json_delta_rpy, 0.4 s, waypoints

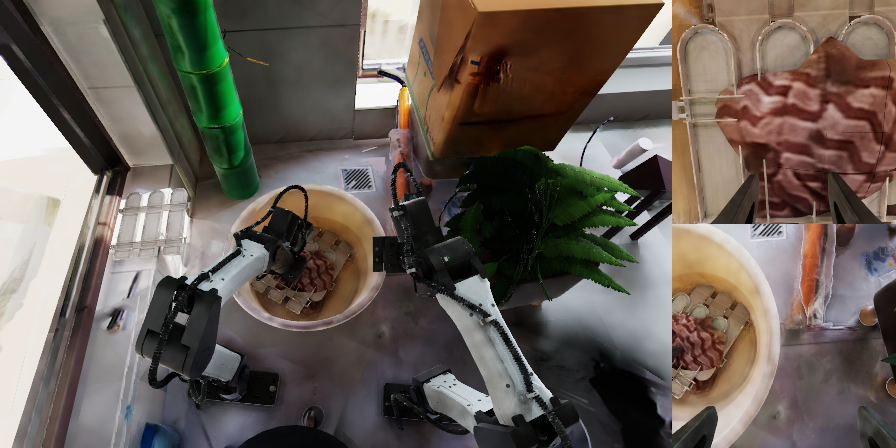R 248 -128 263, 55 6 -83, 11 -99 0, 94. L 284 123 64, 29 -15 -94, -44 -90 1, 46. Camera -149 -14 961, 54 4 -84, 9 -100 1

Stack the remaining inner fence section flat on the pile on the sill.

{"right": {"position": {"x": 0.2, "y": 0.2, "z": -0.3}, "rotation": {"roll": 0.1, "pitch": 0.0, "yaw": 0.0}}, "left": {"position": {"x": -0.8, "y": 0.9, "z": -29.2}, "rotation": {"roll": 0.2, "pitch": 0.1, "yaw": 0.1}, "grip": 0.48}}
